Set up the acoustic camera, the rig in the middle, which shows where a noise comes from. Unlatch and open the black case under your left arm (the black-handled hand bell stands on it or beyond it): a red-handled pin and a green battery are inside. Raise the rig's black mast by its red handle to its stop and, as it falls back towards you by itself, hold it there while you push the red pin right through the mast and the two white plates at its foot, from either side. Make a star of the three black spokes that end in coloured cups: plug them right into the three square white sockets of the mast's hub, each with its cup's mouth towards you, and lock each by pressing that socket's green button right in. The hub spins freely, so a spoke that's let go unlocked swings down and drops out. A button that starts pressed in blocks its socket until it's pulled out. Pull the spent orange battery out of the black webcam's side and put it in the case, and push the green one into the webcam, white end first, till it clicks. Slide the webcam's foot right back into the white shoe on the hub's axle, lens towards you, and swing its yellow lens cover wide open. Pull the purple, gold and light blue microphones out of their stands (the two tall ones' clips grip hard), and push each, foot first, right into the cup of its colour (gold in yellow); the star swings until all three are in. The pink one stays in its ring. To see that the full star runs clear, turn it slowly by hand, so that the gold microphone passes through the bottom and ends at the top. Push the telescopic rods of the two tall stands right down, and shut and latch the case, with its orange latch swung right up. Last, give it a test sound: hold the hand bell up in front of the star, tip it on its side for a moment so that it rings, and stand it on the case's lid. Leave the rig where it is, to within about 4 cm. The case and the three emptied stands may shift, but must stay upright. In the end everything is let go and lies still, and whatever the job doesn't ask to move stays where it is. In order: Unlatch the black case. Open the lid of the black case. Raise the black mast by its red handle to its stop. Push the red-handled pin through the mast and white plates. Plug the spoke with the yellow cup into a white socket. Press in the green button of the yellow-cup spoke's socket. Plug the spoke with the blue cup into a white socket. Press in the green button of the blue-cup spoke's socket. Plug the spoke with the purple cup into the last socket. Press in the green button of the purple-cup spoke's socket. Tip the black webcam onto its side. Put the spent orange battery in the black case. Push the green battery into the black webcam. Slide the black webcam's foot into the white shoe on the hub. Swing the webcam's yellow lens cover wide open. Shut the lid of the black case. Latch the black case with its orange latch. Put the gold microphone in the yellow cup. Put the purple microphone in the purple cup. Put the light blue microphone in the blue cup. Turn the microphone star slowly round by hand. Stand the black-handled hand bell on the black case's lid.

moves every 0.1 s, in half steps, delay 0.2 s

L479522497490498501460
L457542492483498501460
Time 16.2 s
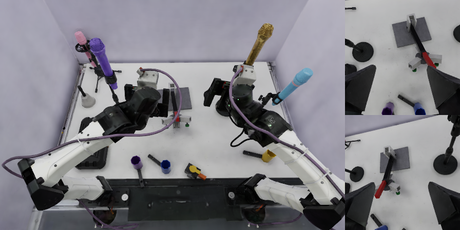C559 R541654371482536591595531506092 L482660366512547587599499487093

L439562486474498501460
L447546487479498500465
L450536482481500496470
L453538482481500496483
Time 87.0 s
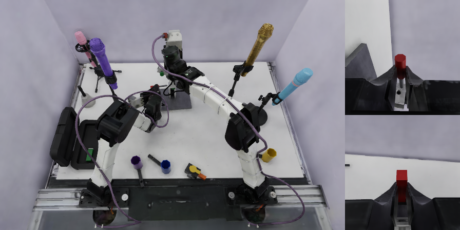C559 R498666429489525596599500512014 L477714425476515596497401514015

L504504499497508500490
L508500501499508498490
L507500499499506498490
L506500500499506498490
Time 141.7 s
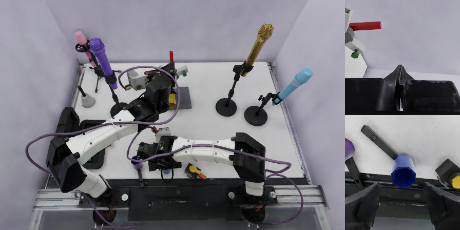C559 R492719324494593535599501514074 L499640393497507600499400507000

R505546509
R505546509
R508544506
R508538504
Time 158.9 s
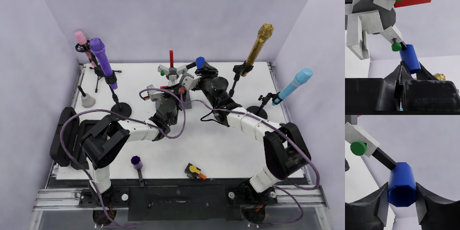C559 R530667414458502591535408518041 L513672402513491599498400491000

R495510497
R496510498
R496510498
R496508498
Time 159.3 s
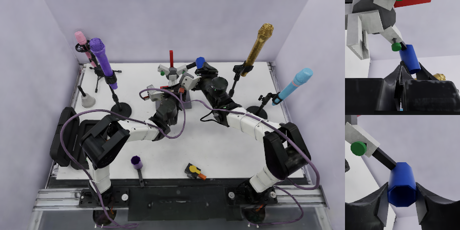C559 R530667414459502591535408518041 L513672402513491599498400491000

R496508498
R496508498
R496508498
R496506498
R496506498
R496506498
R496506498
R496506498
R496506498
R496506498
R496506498
R499506498
R499506498 L498500523502502499500
R497506500 L495500544
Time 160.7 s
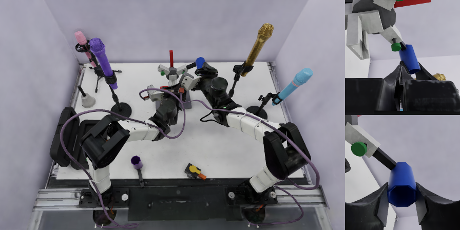C559 R530667414459502591536408518041 L513672402513491599498400491000

R497504500 L495502554
R497504500 L495522556
R497504500 L501550551494502508500
R497504500 L506554547492502506500
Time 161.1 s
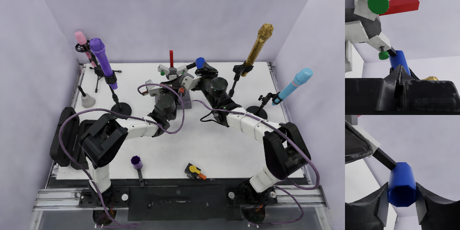C559 R530667414459502591536409519041 L511666407512487598495401487000

R497504500 L506556545491502508500
R497504500 L503558544491502508500
R497504500 L503556534491502508500
R497504500 L505556525491502508500
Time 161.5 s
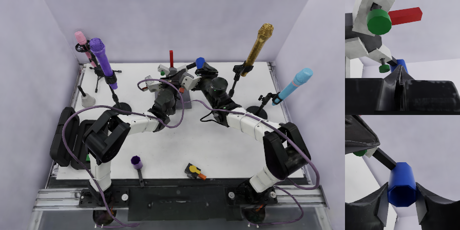C559 R530667414459502591536409519041 L511667412512486598495401487000

R497504500 L507554515491502508500
R497504500 L510552512491502508500
R497504500 L510550512492502506500
L510550512492502506500
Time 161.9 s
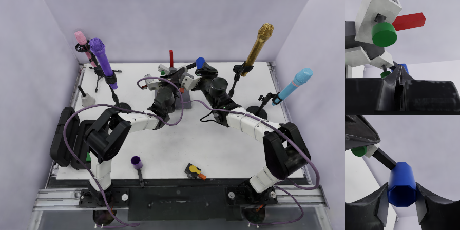C559 R530667414459502591536408519041 L510668414512487598496401487000

L508546509492502506500
L502532506494502505500
L507526484494502505500
L510522468494504505500
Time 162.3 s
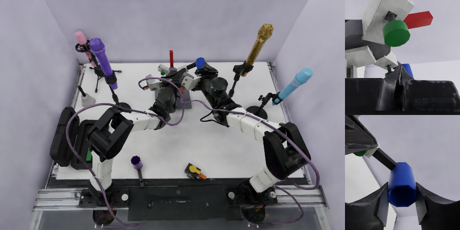C559 R530668414459503591536408519041 L511670415512487598496401488000

L511518457494504505500
L506518451494502505500
L506514448494500508500
L503510451495498507500
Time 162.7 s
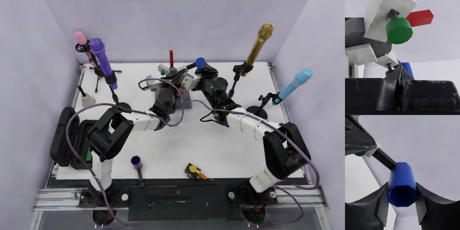C559 R530668414459503591535408519041 L512671413514487598495401488000

L498506457495496507500
L492488462
L487466466504494499500
L486456465506494498500
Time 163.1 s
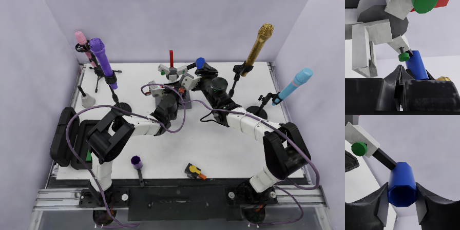C559 R530668414459503591535408519041 L515677408517493598499400493000

L485450463507494496500
L484452469507494496500
L484456474507494496500
L483460480507494496500
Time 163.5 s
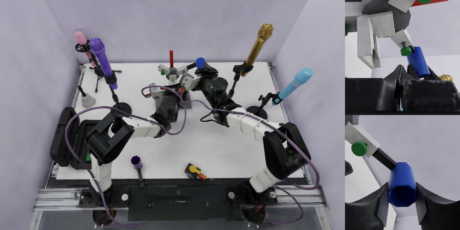C559 R530668414459503591535408519041 L515676405517493598499400494000

L482462481507494496500
L482462481507494496500
L482462481507494496500
L484460484507494496500
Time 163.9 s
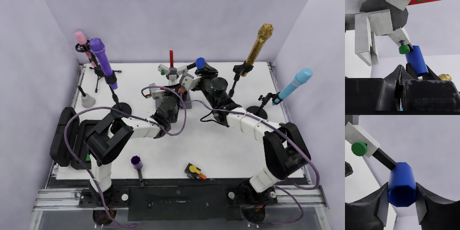C559 R530668414459503591535408519041 L515677405517494598500400494000

L491464489507496496500
L496480495
hold
L501508502
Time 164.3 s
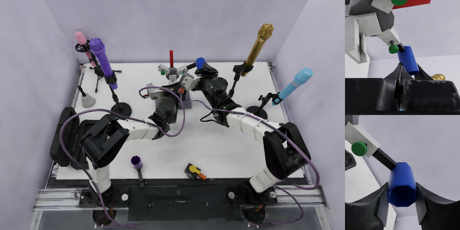C559 R530668414459503591535408519041 L513670403514490599498401490000

L503508500
L503510500
L504510502
L503508500
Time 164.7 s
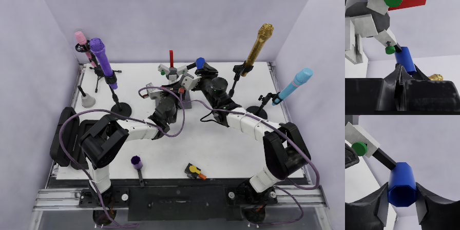C559 R530668414459503591535408519041 L513670403513489599498401490000

L503508500
L501508502
L501508502
L501508502
L501510507
L503512513
L503514519
L504516523
L505508525
L505496522
L503484519503502495500
L501478517503502495500
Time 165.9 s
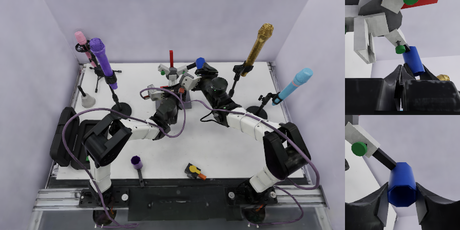C559 R530668414459503591535408519041 L514676404514492599501400492000

L502478514503502495500
L503476513503504495500
L503478513503504495500
L502482512503502495500
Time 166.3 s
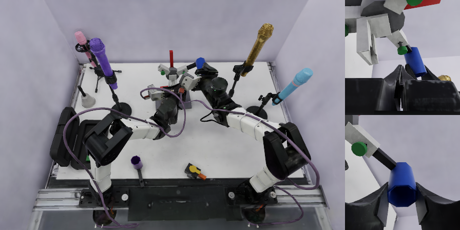C559 R530668414459503591535408519041 L513675404514492599500400492000

L501492507
L504502502
L503506500
L503506500
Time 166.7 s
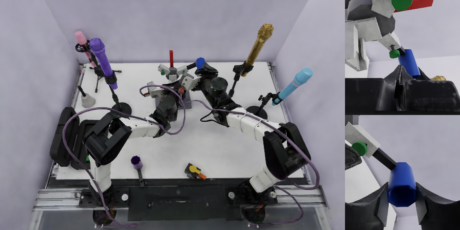C559 R530668414459503591535408519041 L513672406514490598498401490000

L501504502
hold
hold
hold
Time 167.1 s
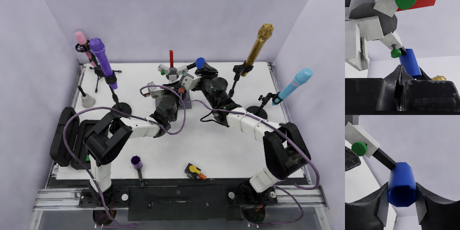C559 R530668414459503591535408519041 L514673406514490598498401490000

L498502513
L497506524
L493508532
L492512533
L492510522
L497506518
L497506515497500503500
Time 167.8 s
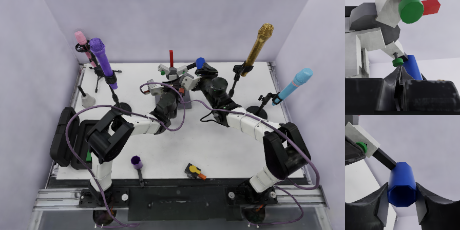C559 R530668414459503591535408519041 L513674411514490599497401490000

L494508521
L491510518
L488512520
L487512522
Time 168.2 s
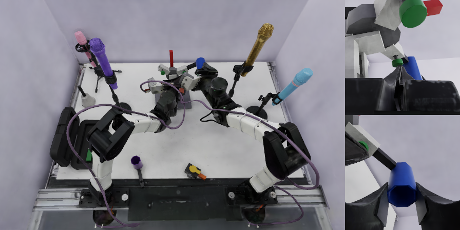C559 R530668414459503591535408518041 L513673412515490598497401490000

L488512520498494504500
L489512517498494504500
L489510512497494503500
L488512510497494503500
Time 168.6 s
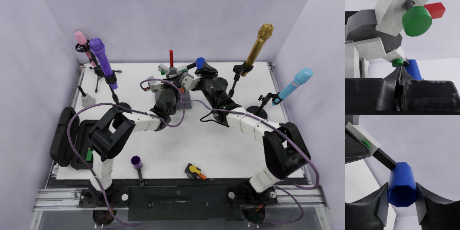C559 R530668414459502591535408518041 L513674414515490598497401490000

L488512510497494503500
L488510510497494503500
L489510509498494504500
L489510509498496504500
L491510508
L491510508
L492510506
L492510506
L491510508
L491510508
L492510506
L491510508
L492510506
L492510506
L496506485
L499502467
L501500455497498503500
L499500456
L498490452
L503480448
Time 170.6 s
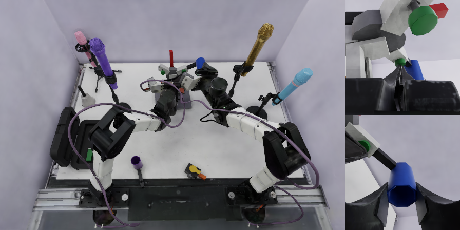C559 R530668414459502591535408518041 L512676413513491599498400492000

L508476444503504500500
L509470445504504499500
L506464448506504498500
L504460449507504496500
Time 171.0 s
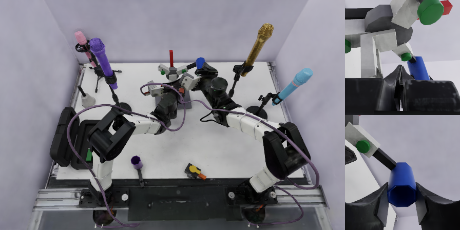C559 R530668414459502591535408518041 L513678410513494599500400494000

L504460449507504496500
L506460451507504496500
L505460456507504496500
L502460462507504496500
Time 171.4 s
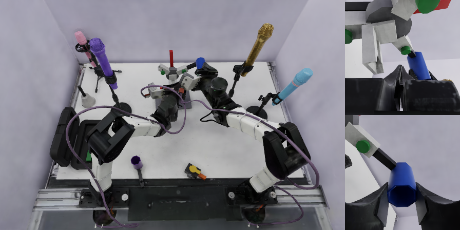C559 R530668414459502591535408518041 L513677407513494599500400494000

L500462466507504496500
L500464469507504496500
L500464469507504496500
L500464469507504496500
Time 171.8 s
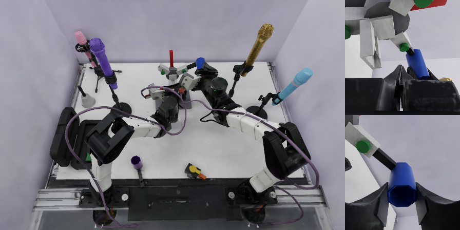C559 R530668414459502591535408518041 L514677406513494599500400494000

L501464473507504496500
L502468480507502496500
L501484492
hold
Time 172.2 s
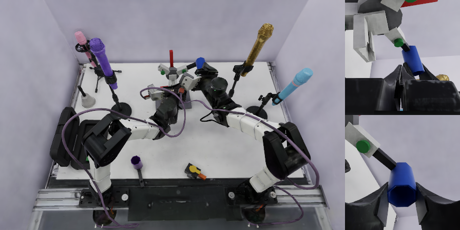C559 R530668414459502591535408518041 L514672402515491598498400491000

L500510503
L500510503
L501510502
L501510502
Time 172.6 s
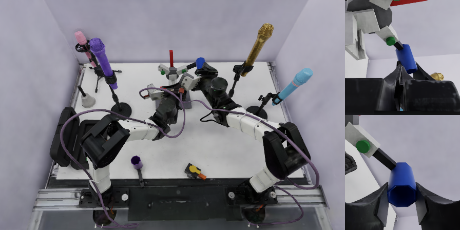C559 R530668414459502591535408518041 L514671402514489598498401490000

L501508502
L501508502
L501508502
L501508502
L501508502
R499500498500500500515 L501508502
R499500498500500500515 L501508502
R499500498500500500515 L501508502
R513488502504508502500 L510504499
R526468506510514505500 L517500496500508500500
R531462508512516505500 L519500495500510500500
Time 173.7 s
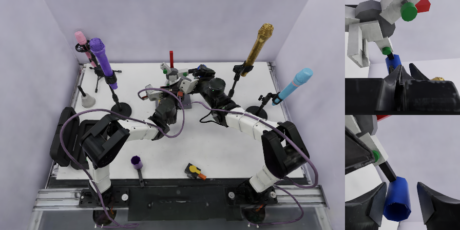C559 R526673412452509587531409527054 L511672403510490599498400490000

R529462507512516505500 L519500495500510500500
R533458477512516505500 L519500495500510500500
R536454449511516507500 L519500495500508500500
R536450422511514507500 L517500496500508500500
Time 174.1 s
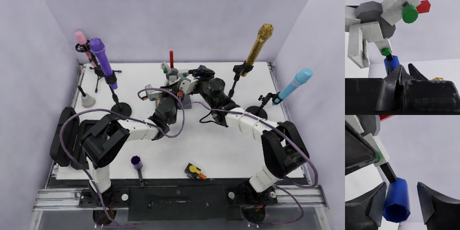C559 R527673412453509588531409526055 L511672403510490599498400490000

R533444412511510507500 L506496500
R528456440508510506500 L495494475498498501500
R522478471503510503500 L484494450495494504500
R528504500496514501500 L477494451495490504500
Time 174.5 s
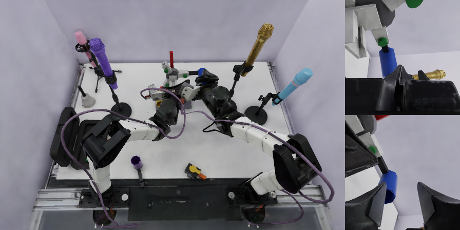C559 R527665399452502588534408520055 L516673401519490598498400491000

R533522511493516498500 L449502443489492515500
R530520511493514498500 L425500448486492520500
R530520511493514498500 L422498461486490520500
R526518509493512498500 L424510457482494525500
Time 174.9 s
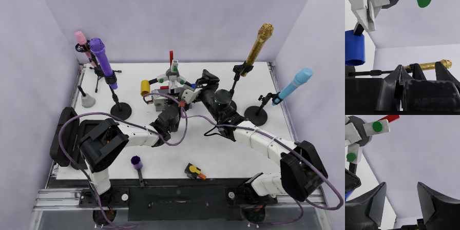C559 R528663398453500588535408519055 L517676391524498597505400496000

R518514506496508498500 L429532453477498535500
R512510505496506498500 L437550462477498535500
R510504505 L431552456475498539500
R505500503 L429552453474500540500
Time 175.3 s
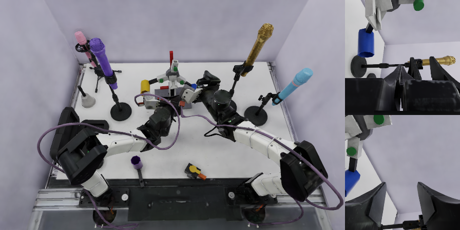C559 R530665398457503590535408520055 L510677383527508596515401504000

R501496502 L432552460478498537500
R498494501 L427552454478500539500
R496494501 L425556451475500542500
R496494501 L430556460478498539500
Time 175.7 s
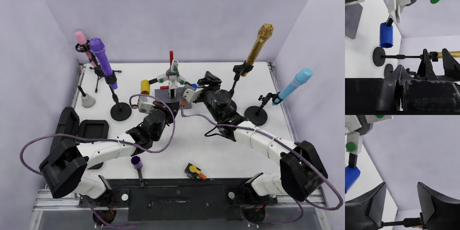C559 R531666398458504591534408520055 L505680377531521593528405512000

R497494500 L424556454477498541500
R496494501 L419560451475500545500
R496494501 L427556460480498541500
R497494500 L420556452479500544500
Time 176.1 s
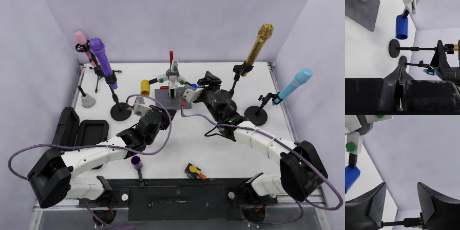C559 R531666398458504591534408520055 L500685369532536587542412521000

R497494500 L418560449478500545500
R497494500 L427552460481498540500
R497494500 L423550452481500542500
R498494501 L422550448481502545500
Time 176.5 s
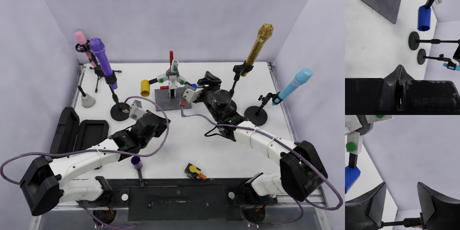C559 R531666398458504591534408520055 L494692361530551581556422528000

R498494501 L431538459485502539500
R498494501 L426534455484502540500
R498494501 L423534452482504541500
R498494501 L432526463488502536500
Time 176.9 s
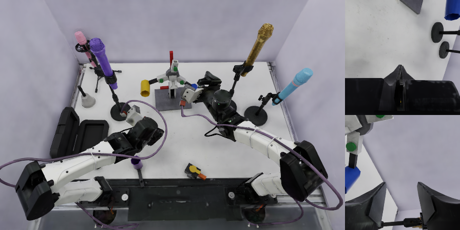C559 R531666398458504591534408520055 L488699353526564572569436533000

R498494501 L431524459487504537500
R500494500 L429524456485506541500
R500496500 L436518465490502535500
L432520460488504539500
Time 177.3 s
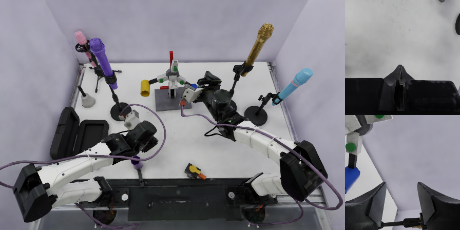C559 R531666399458504591535408520055 L482705345519576563580451535000

L426526455485506541500
L435518466490504535500
L431518464488504536500
L435518466491504536500
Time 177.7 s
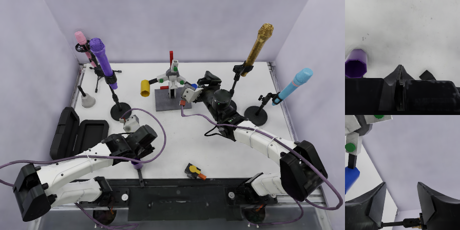C559 R531666399458504591535408520055 L476710337511584553588467535000

L435520466490506537500
L445512478495504531500
L446512485496502529500
L448512489498500528500
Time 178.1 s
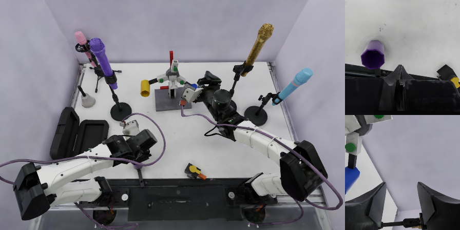C559 R531666399458504591535408520055 L471713331504589545592479532000

L450512487499502527500
L453512490499502524500
L454510492499500524500
L454512495499500524500
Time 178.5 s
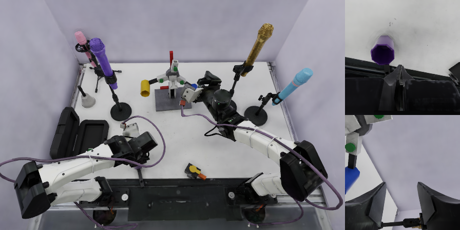C559 R531666399458504591535408520055 L469714328500591541594486531000

L452514493499500524500
L452512493499500524500
L455510496502500521500
L457510499504500520500
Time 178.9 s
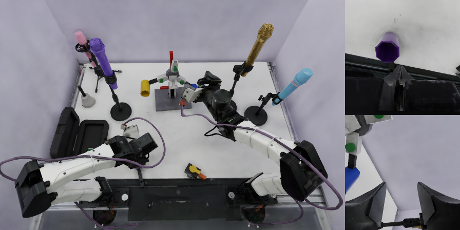C559 R531666399458504591535408520055 L467715326497592538595491530000

L460508502505498519500
L460508505505498519500
L460508505505498519500
L461508507505498519500
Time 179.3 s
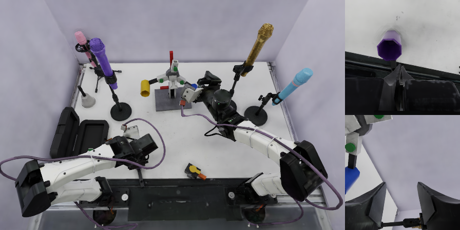C559 R531666399458504591535408520055 L467715325496593538595492529000

L462508508507498518500
L468506509507498515500
L478502511506498510500
L488498510507498505500
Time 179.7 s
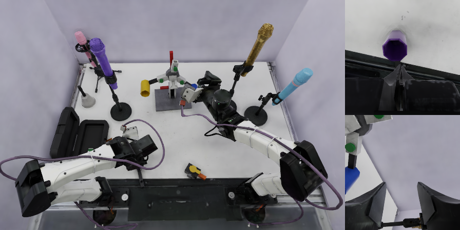C559 R531666399458504591535408520055 L464717324491592537596497529000

L496496508
L500498506
hold
hold
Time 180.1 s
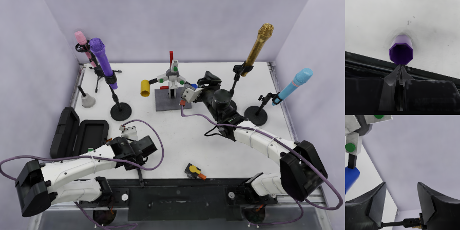C559 R531666399458504591535408520055 L462717326488591540596500529000

hold
L503498500500498497540
L503498500500498497540
L503498500500500497540
L503498500500500497533
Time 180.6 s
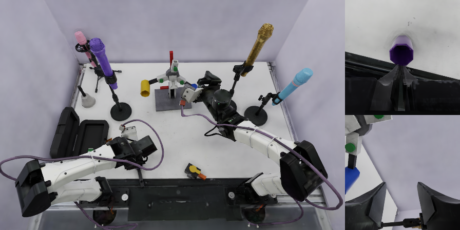C559 R531666399458504591535408520055 L462716326488591540596500529037

L503498500500500497529
L504500499499500498517
hold
hold
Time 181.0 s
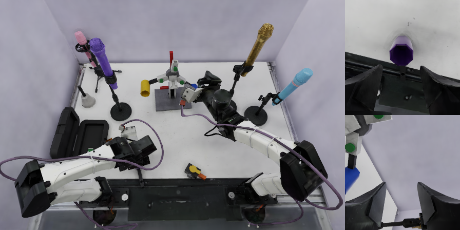C559 R531666399458504591535408520055 L462716326489591540596499529069

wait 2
L501516507
L499530514
L498538520
L500536518
L507528518
